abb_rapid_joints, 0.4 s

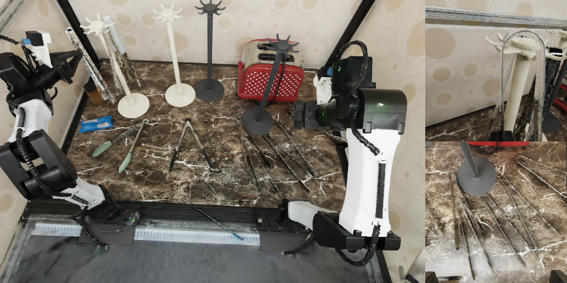R joints 1 68 102 -94 1 0, 212 -303 340, 49 1 -87, 2 -100 0, 91. L joints 33 86 65 19 65 -4, 415 397 341, 85 -52 -2, -52 -85 12, 3. Camera -158 -40 862, 48 0 -88, 4 -100 2
T_ROB_R: MoveAbsJ [1.1,68.1,102.2,-94.3,0.6,0.2], vmax, fine, tool0;
T_ROB_R: g_MoveTo 90.8;
T_ROB_L: MoveAbsJ [33.3,85.6,64.5,18.6,64.8,-3.9], vmax, fine, tool0;
T_ROB_L: g_MoveTo 3.2;

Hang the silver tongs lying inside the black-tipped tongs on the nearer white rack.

T_ROB_L: MoveAbsJ [32.5,85.0,66.3,22.9,65.7,-4.2], vmax, fine, tool0;
T_ROB_L: g_MoveTo 0.0;
